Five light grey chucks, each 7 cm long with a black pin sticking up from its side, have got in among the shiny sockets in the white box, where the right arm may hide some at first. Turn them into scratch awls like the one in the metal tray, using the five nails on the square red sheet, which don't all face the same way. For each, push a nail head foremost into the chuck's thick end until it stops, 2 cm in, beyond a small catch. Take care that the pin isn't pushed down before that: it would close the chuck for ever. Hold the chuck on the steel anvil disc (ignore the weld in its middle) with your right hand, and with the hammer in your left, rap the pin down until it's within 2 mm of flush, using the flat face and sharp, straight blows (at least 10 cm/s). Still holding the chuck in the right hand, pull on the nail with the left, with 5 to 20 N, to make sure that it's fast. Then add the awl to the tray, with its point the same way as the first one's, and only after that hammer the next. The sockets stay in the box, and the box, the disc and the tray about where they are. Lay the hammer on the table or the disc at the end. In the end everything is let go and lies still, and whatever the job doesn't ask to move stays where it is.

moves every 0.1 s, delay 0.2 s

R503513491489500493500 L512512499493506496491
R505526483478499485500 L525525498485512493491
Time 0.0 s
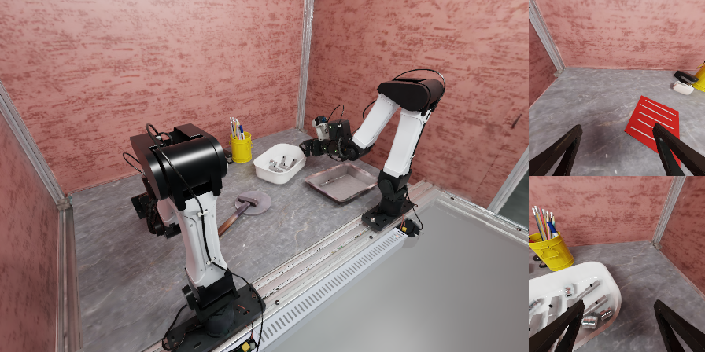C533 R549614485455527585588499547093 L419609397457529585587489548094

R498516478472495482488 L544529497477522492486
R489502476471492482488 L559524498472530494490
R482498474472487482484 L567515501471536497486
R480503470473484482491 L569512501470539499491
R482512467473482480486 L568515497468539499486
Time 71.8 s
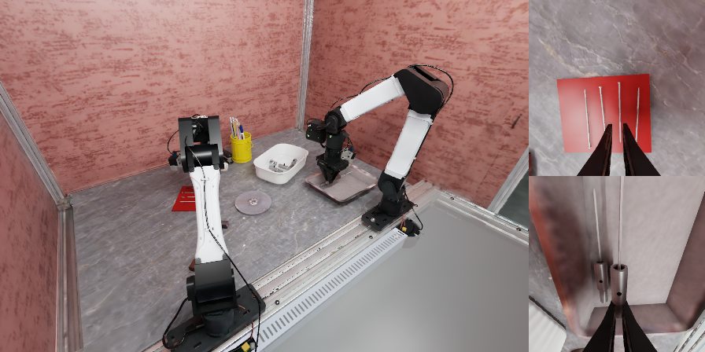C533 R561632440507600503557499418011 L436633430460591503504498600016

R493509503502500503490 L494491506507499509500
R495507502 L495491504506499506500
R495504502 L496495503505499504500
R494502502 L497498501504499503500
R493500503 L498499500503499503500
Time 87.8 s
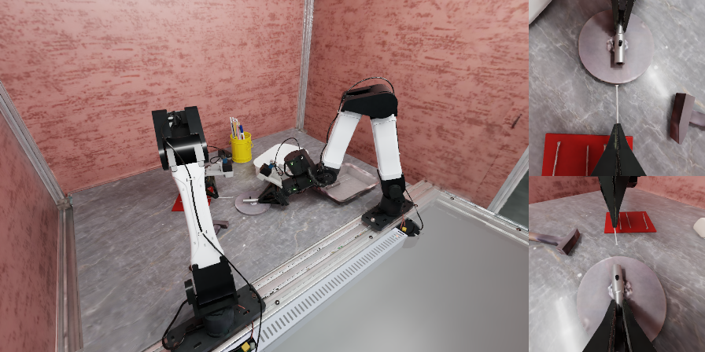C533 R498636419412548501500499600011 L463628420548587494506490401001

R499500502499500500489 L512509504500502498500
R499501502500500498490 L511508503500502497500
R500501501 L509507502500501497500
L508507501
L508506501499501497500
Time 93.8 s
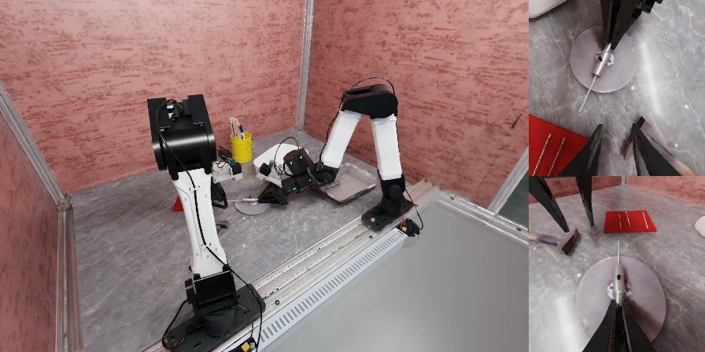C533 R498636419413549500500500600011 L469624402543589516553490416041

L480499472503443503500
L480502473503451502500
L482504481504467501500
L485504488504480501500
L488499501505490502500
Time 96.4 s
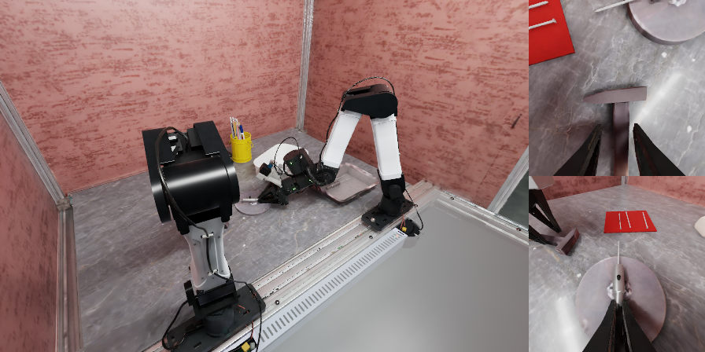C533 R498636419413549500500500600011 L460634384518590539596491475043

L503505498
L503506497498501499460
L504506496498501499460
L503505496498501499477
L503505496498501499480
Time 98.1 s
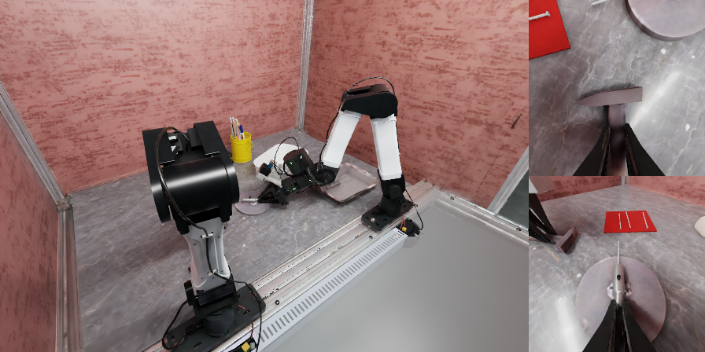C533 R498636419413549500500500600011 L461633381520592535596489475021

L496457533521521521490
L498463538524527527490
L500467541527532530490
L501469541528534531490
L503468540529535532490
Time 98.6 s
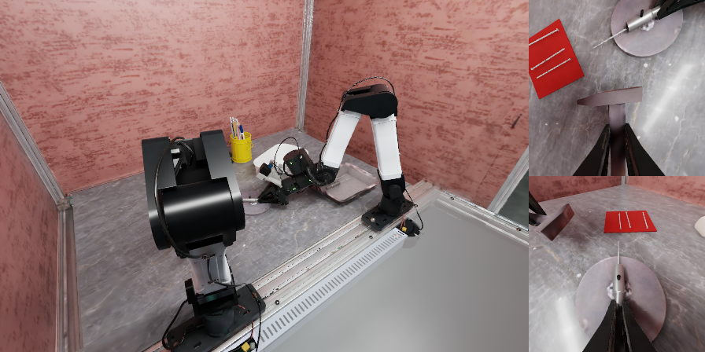C533 R498636419413549500500500600011 L464621389512588546587513452021

L504464543531537532490
L508458546536539530490
L511453547540541528490
L516450545545543522490
L517449542548545518490
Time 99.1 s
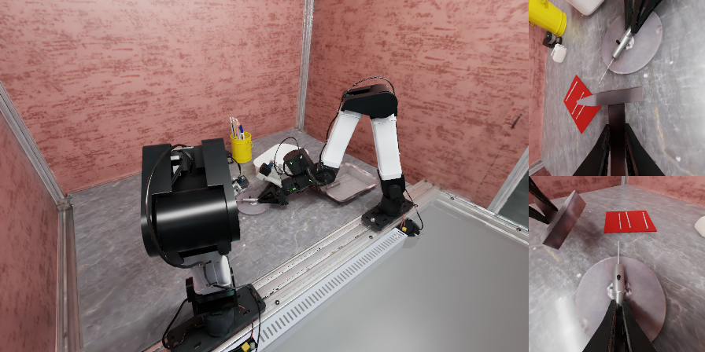C533 R498636419413549500500500600011 L469618397511577563550550430021

L515451537549545515490
L516451533550545514490
L517451530551545513490
L518452526551545513490
L515455524550543513490
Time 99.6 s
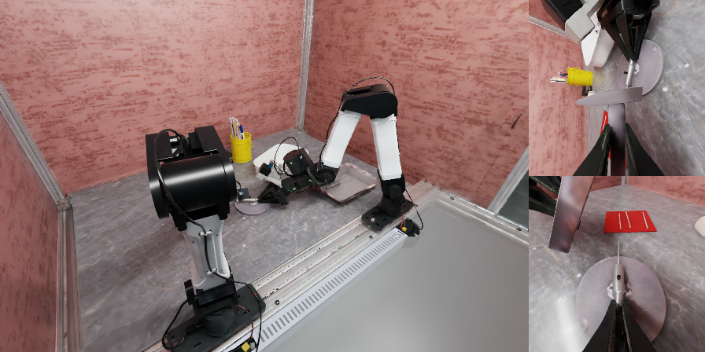C533 R498636419413549500500500600011 L473615404538551578514580441021

L511454526550541514490
L508459529544533513490
L508468529536525512490
L512479527525516509490
L516488527516509506490
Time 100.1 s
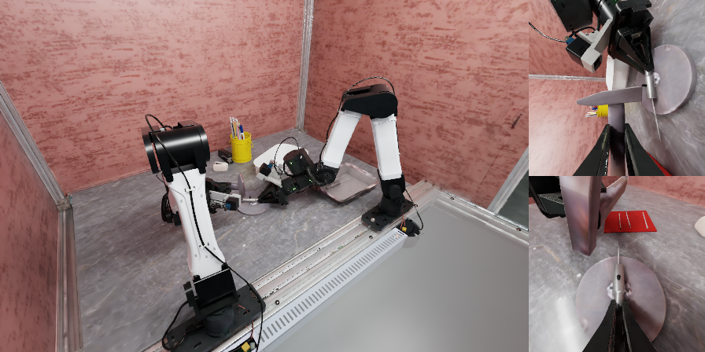C533 R498636419413549500500500600011 L475613413565524572492597475021

L517491521511507503490
L513491516508505502490
L503488512507502502490
L498485510507500502490
L497484508507500502490
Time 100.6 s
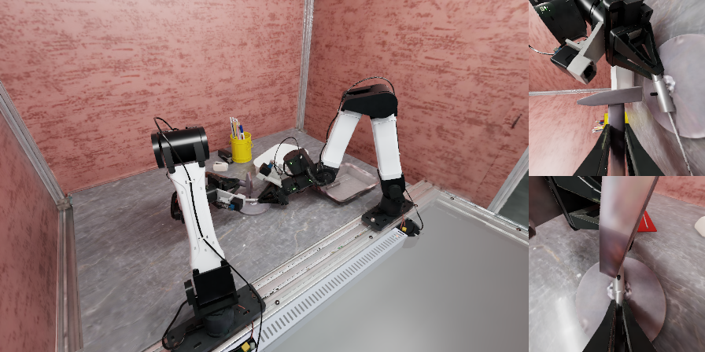C533 R498636419413549500500500600011 L481616418571520567489598482021

L498485508507500502490
L498485507507501502490
L498485507507501502490
L498487506506501502490
L499491503504501502490
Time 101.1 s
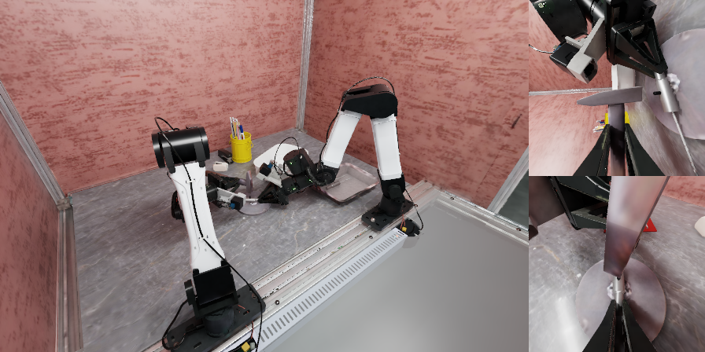C533 R498636419413549500500500600011 L480615420570519568488598485021

L500495500
L501497499
L501497499
L501497499
L500497499
L500497500
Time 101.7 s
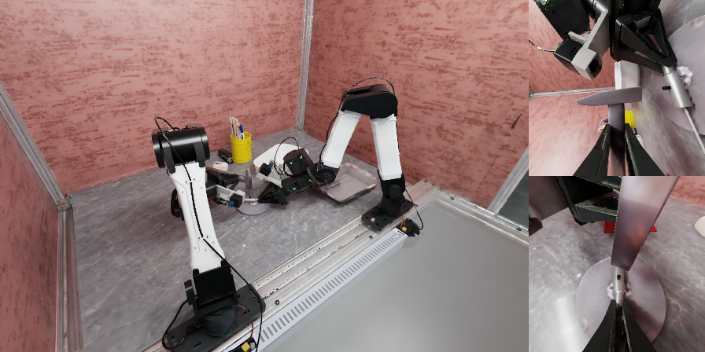C533 R498636419413549500500500600011 L480613421570518569487598488021

L500497500
L500497500
L500498500
hold
hold
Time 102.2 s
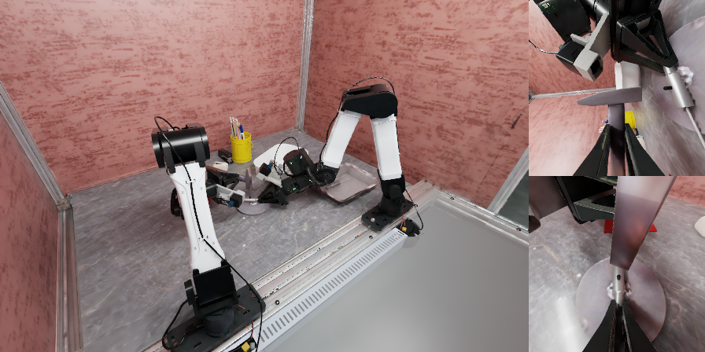C533 R498636419413549500500500600011 L480612420571518568486598489021

hold
L500501499
L500502497
L500502496
L500503495
L501503495
L501503495
L501529496
L500555496
L501554496
L500538496
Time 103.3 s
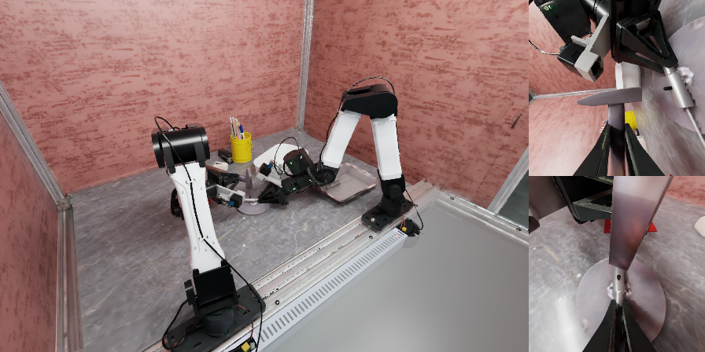C533 R498636419413549500500500600011 L481617420571517568486598490021

L500487497
L499461497
L500463497498498499490
L499475499
L499504498495498498490
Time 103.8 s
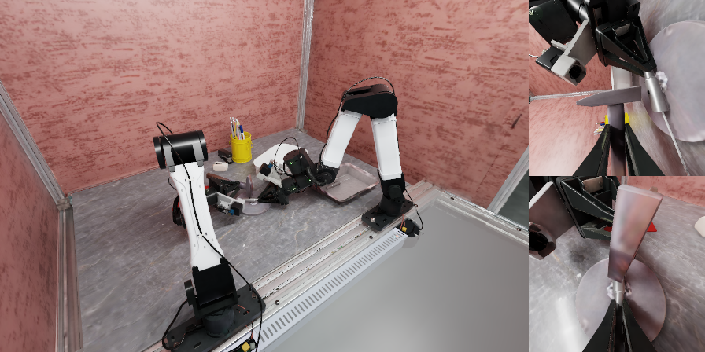C533 R498636419413549500500500600011 L481612420572516568485599493021

L499520497491498496490
L499519497492498497490
L499517498493498497490
L499515498494498497490
L499510499496498498490
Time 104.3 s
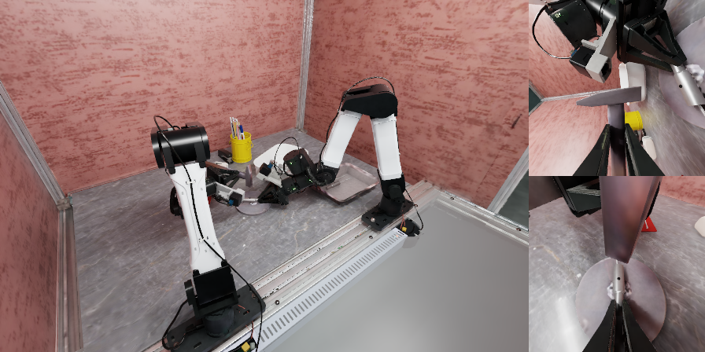C533 R498636419413549500500500600011 L481610419572516568485599493021

L499504500
hold
L499498501
hold
hold
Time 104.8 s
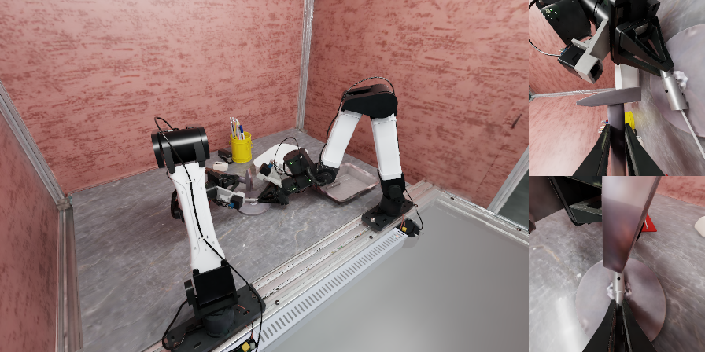C533 R498636419413549500500500600011 L481613419571518568487598488021

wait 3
L496499494499500500490
L492501488497500499490
L484504479490493498490
L477505473485486498490
R500499500 L476507469476474499490
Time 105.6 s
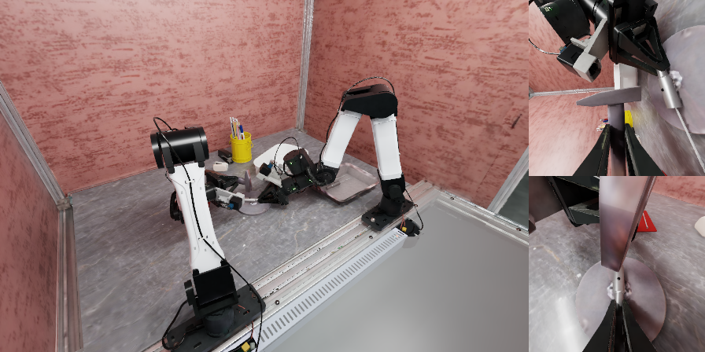C533 R498636419413549500500500600011 L478615417569520570489598483021

L477513470469466501490
R500497500 L480520467463461501490
R500495500 L482527464459458499490
R500494500 L484529461458458498490
R500493500 L485528457457457497490
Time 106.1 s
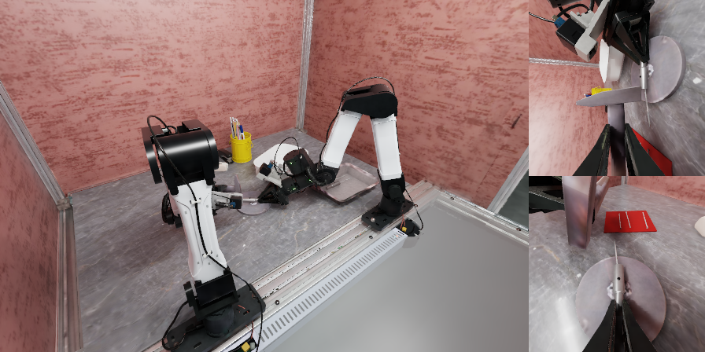C533 R498636419413549500500500600011 L472614407539544581501588452021

R500493500 L486524458460459494490
R500493500 L488519458463460491490
R499493501 L490514464467461484490
R499493501 L492508468472462478490
R498493501 L493507469475461473490
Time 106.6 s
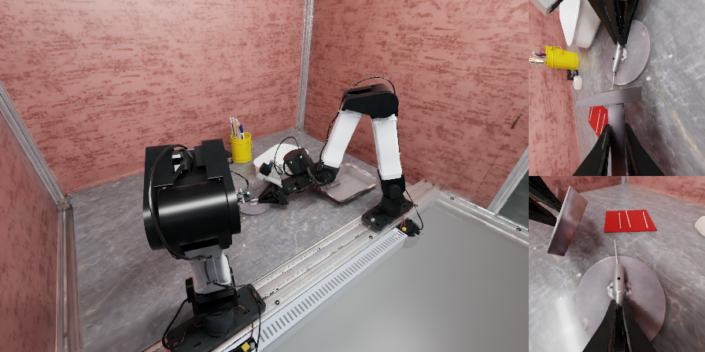C533 R498636419413550500500500600011 L471620396510576565535558427021

R498494501 L496507468477461470490
R497494501 L496506469478460468490
R496494501 L495505470479460468490
R496494501 L495506477482463470490
R496494501 L497508482485466472490
